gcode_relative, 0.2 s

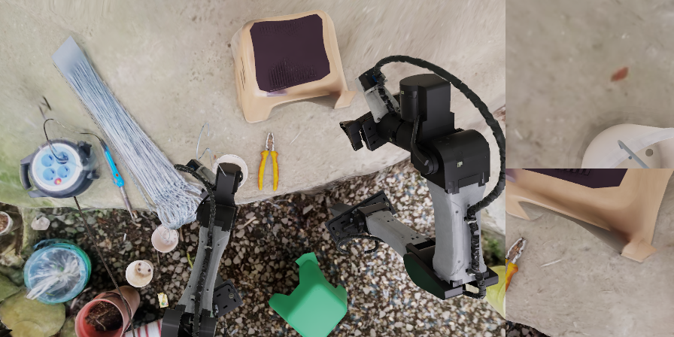R 274 -319 323, 48 1 -88, 1 -100 -1, 93. L 327 40 59, 41 -5 -91, 26 -95 17, 46. Camera 274 -43 982, 3 -2 -100, -50 -86 0

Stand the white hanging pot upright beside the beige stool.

T2 G91 G1 X0.1 Y-0.3 Z0.4 A0.1 B-0.4 C0.4 S44.9
